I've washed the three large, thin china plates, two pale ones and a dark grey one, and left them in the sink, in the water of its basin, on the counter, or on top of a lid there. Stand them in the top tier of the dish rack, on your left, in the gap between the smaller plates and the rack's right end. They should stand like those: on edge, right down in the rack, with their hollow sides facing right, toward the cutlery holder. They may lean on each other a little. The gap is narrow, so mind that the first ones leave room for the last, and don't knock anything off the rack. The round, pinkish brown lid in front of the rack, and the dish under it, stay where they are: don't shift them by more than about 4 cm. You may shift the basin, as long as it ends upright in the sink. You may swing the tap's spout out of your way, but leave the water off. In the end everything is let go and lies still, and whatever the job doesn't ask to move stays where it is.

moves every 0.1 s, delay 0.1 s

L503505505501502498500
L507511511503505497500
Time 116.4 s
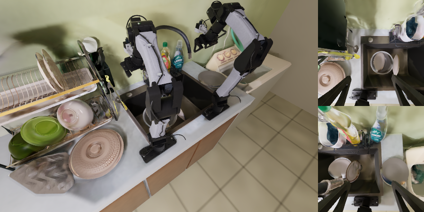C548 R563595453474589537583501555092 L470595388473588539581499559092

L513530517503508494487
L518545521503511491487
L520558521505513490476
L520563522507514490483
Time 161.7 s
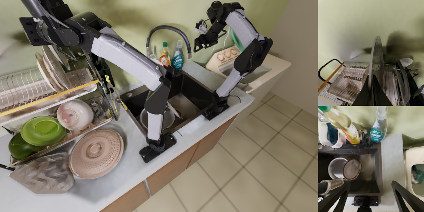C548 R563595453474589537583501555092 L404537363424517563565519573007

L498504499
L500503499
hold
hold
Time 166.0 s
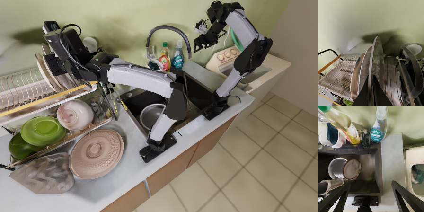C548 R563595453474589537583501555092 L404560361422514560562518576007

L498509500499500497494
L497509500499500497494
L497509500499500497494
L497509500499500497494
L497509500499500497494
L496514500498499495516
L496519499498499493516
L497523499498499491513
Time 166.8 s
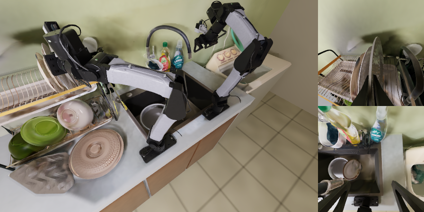C548 R563595453474589537583501555092 L403562361422516561563518576015

L503517497499499492500
L515508492499500493500
L522506489500501493500
L536500481501502493500
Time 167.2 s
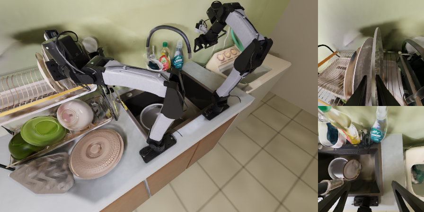C548 R563595453474589537583501555092 L401568362424522561564516575021

L549492473502502495500
L557486472503503496500
L558485474504503496500
L565493495506509491500
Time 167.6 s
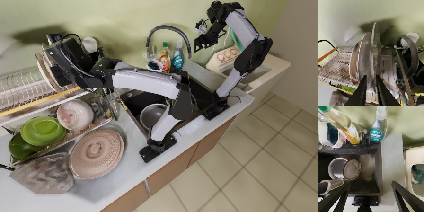C548 R563595453474589537583501555092 L410567354424524561565515575022

L573504514508516484500
L582513535509522478509
L586518545509526474509
L588524553508528470509
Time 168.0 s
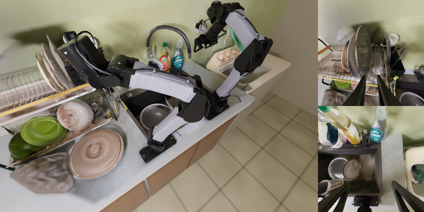C548 R563595453474589537583501555092 L427567358435526571575507566028

L586528551505528466500
L582534547501526463506
L579538542496524462500
L574546537490521461507
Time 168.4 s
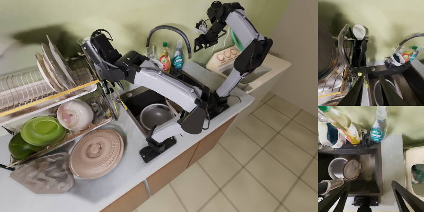C548 R563595453474589537583501555092 L450575377470537588591484537037

L568552533484517461505
L559559527478512465500
L552564523473508469500
L546567518469503475500
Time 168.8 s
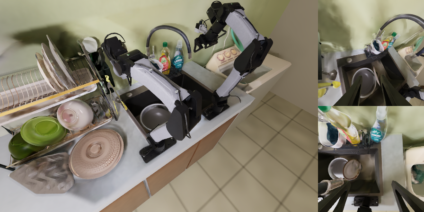C548 R563595453474589537583501555092 L471592393509553584589458516042

L543566515467501481500
L539566512466498487500
L535569510466497492500
L532570508467495498500
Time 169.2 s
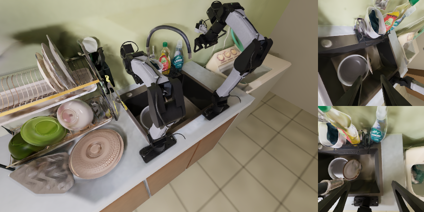C548 R563595453474589537583501555092 L486615403529574561583449522042

L530568508470495503500
L527563509475494508500
L524559508478494510500
L520550509484494512500
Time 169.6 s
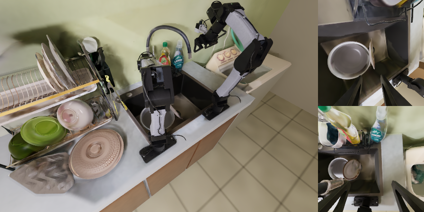C548 R563595453474589537583501555092 L499640408530589534586459532042

L516542510488494512500
L514535510492494512500
L514532510494494511500
L511521507496494509500
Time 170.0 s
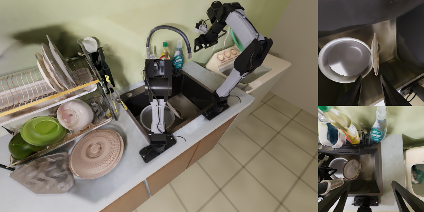C548 R563595453474589537583501555092 L508657412521595521590473533042

L507513504497495506500
L500502501498494504500
L496497499498494503500
L495495496498494502500
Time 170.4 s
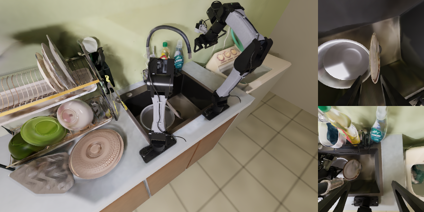C548 R563595453474589537583501555092 L512663414516597520592477533042

L496495495497495502500
L496495494497495502500
L496495493497495502500
L497495493497496501500
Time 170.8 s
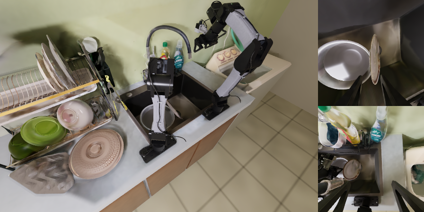C548 R563595453474589537583501555092 L512663415515596521591478534042

L498495494497497501500
L499495495
L499494498
L500493501
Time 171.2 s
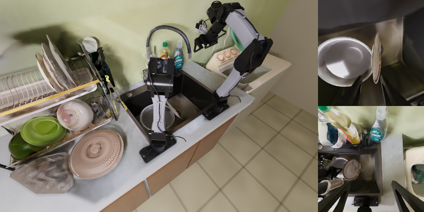C548 R563595453474589537583501555092 L511664413514597518590480538042

L500493504
L501493505
L500495504
L500496503
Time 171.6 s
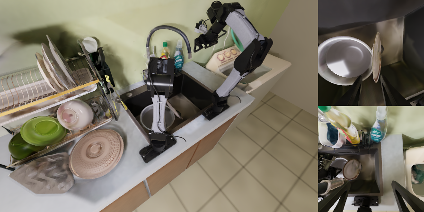C548 R563595453474589537583501555092 L511663413513597518590481538042

L500497502
L500498501
hold
hold
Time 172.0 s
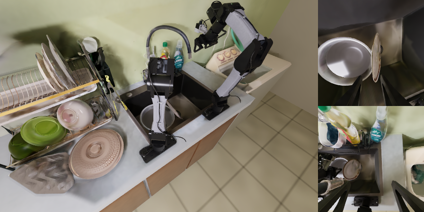C548 R563595453474589537583501555092 L511662413513597519590480538042

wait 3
L501505505502500499500
L503509509504499499500
L504519511504499499500
L505530512503499499500
L506542508
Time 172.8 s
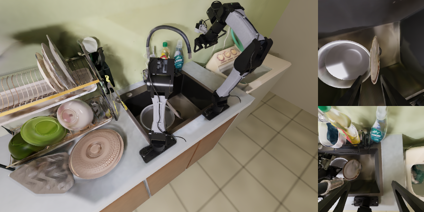C548 R563595453474589537583501555092 L511661416514596524590478537042

L507552504
L506554500496500500500
L505550500497500500500
L504542497496500500500
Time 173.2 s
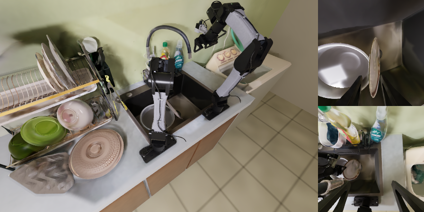C548 R563595453474589537583501555092 L513672419514596523590478537042

L503536492495500501500
L502528491496500501500
L501523490496499501500
L500521490496499501500
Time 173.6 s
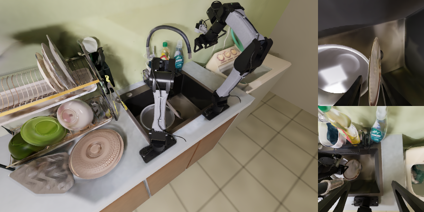C548 R563595453474589537583501555092 L514676419514596522591478536042

L499521490496499501500
L499521490496499501500
L499521489495499501500
L499518490496499500500
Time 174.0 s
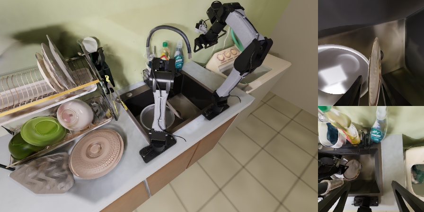C548 R563595453474589537583501555092 L514678419514597522590478537042

L500511494
L500503499
hold
hold
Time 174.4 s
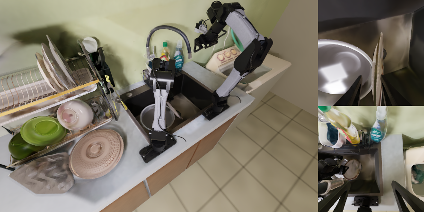C548 R563595453474589537583501555092 L514682417514597519590480538042

hold
hold
L500500500499500500460
L500500500499500500460
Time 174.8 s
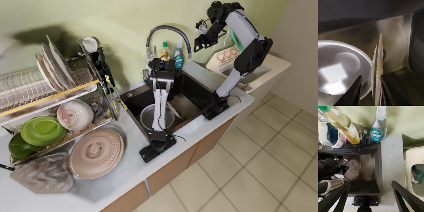C548 R563595453474589537583501555092 L514682417514597520590480538032

L500500500499500500480
hold
hold
L500498501
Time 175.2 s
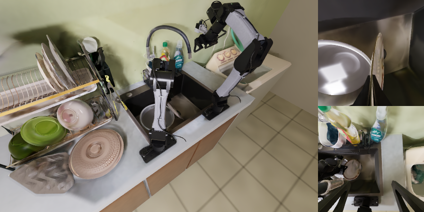C548 R563595453474589537583501555092 L514682417514597519590480538006

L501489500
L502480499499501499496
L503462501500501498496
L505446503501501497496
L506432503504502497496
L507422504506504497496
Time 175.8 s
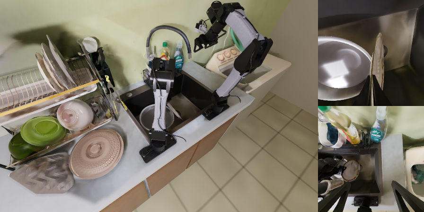C548 R563595453474589537583501555092 L514678415513598513590483540006

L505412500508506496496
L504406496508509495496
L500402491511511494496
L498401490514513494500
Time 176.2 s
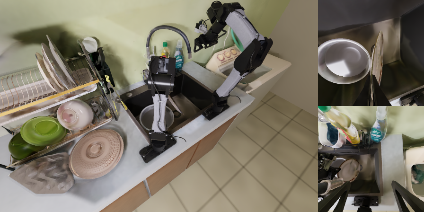C548 R563595453474589537583501555092 L514655416514597520591479535002

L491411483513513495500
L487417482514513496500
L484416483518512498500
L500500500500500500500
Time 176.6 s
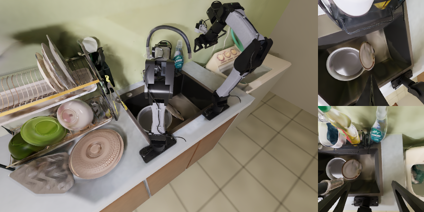C548 R563595453474589537583501555092 L510627415519592534593472523000

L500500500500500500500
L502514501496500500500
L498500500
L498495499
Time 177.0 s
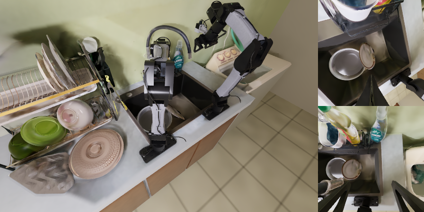C548 R563595453474589537583501555092 L510625415519592534594472522000

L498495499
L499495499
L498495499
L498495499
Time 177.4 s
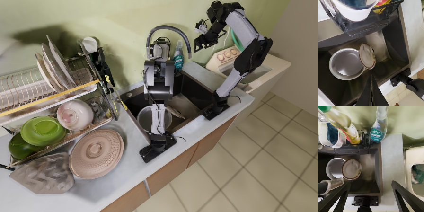C548 R563595453474589537583501555092 L510625415519592534593472522000

L499501501503498498514
L499507504503496497507
L499526503502493494521
L498541504500490493515
L497552501500488491532
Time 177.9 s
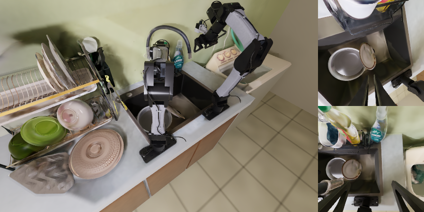C548 R563595453474589537583501555092 L508630414519592533592472526018

L498553503501488490522
L497554503503487489512
L497553505504487489500
L498551503503488489500
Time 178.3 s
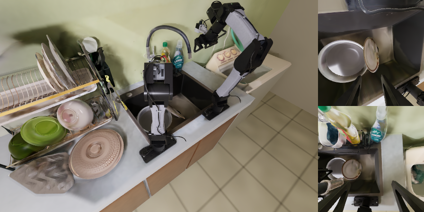C548 R563595453474589537583501555092 L505650409520593530586469539045

L499548501502489490500
L501539499501492492500
L503530496499495493500
L504517500500497494500
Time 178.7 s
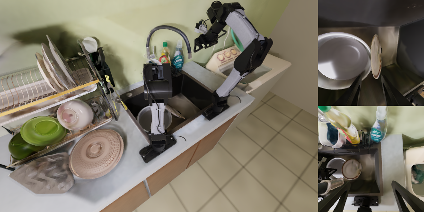C548 R563595453474589537583501555092 L503664406522593530580465549045

L505510502501498495500
L505508501500499496500
L506508499499500496500
L506508499499500496500
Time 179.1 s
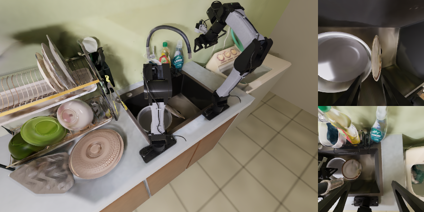C548 R563595453474589537583501555092 L503666407522592532579464550045

L506508498499500496500
L505507498499500497500
L503504498
L502501500
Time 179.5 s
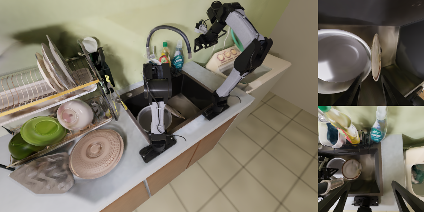C548 R563595453474589537583501555092 L504667406525592531578462550045

hold
hold
hold
hold
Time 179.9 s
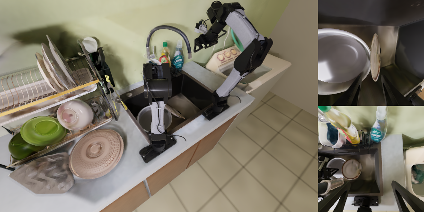C548 R563595453474589537583501555092 L504667407526591532577461550045

L500505504500499500500
L501509509
L504519513501499501500
L506524517
L507526520504499501500
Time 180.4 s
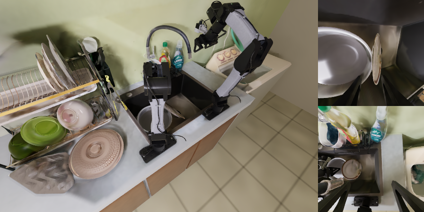C548 R563595453474589537583501555092 L504672408526592530576462552045

L509528519504499501500
L509528517503499502500
L508528515502500502500
L506522510501500502500
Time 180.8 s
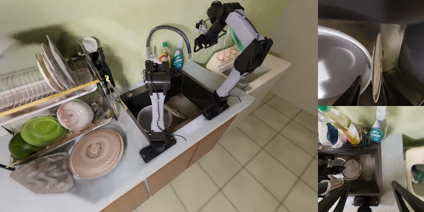C548 R563595453474589537583501555092 L508683411527592529576461552045

L503516506500501502500
L501506506501501503500
L500501506502501503500
L499499507502500503500
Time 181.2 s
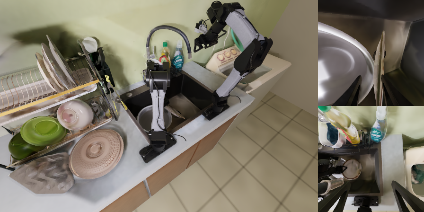C548 R563595453474589537583501555092 L509688411528592527576462552045

L498498506502500503500
L498499505502500503500
L498499505501500503500
L499499504
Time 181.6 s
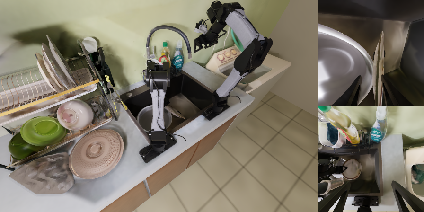C548 R563595453474589537583501555092 L509688411528592528576461552045

L498499504
L498499504
L498498504
L499498503
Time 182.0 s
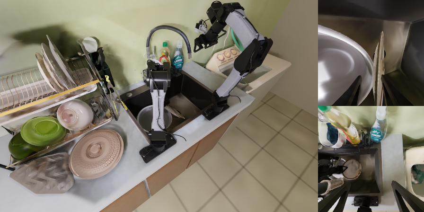C548 R563595453474589537583501555092 L509688412526592528577462551045

L500499502
hold
hold
hold
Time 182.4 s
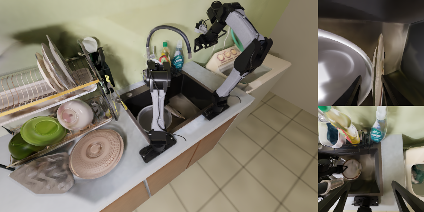C548 R563595453474589537583501555092 L509688413526592529577462551045

L500501499499500500460
L500501499499500500460
L500500498500500500475
L499500497500500500495
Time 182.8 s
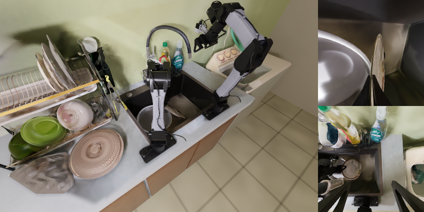C548 R563595453474589537583501555092 L509688413525592529577462551005

L500500497
L500500498
L502492497499501498496
L503483497499501497496
L505466500501501496496
L508449502502502495496
L508437503503503495496
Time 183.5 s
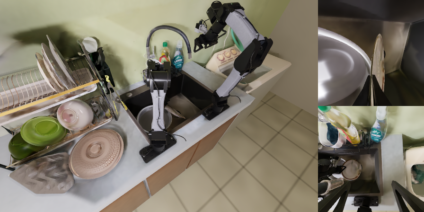C548 R563595453474589537583501555092 L509686411525593526577464553005

L509430507505504495496
L510419508508507493496
L510412502509510492496
L508406498512513491496
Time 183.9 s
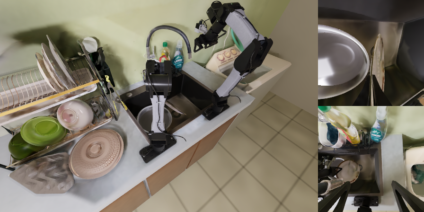C548 R563595453474589537583501555092 L509670410526593525578465552005

L506402497515514490496
L503401497519515491496
L502400498522516492496
L499399498526516494496
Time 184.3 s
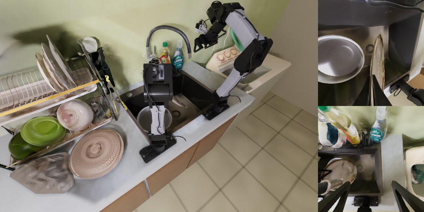C548 R563595453474589537583501555092 L507646409530590532581459541005

L498398498529516496496
L495397498532515498496
L494396498535515501496
L492394497537514504496
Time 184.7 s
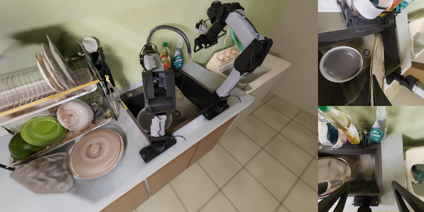C548 R563595453474589537583501555092 L502622408531583547585454525005

L492392496539514507496
L491391494541513511496
L490390493542513514496
L489389490543511518496
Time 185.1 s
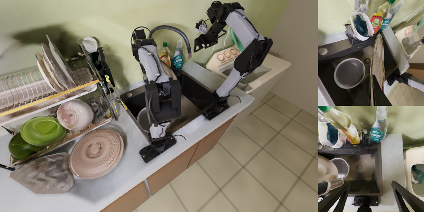C548 R563595453474589537583501555092 L494599406526571565591459508005

L489387488544510521496
L489385485544508525496
L489383483544507528496
L489384481543505531496
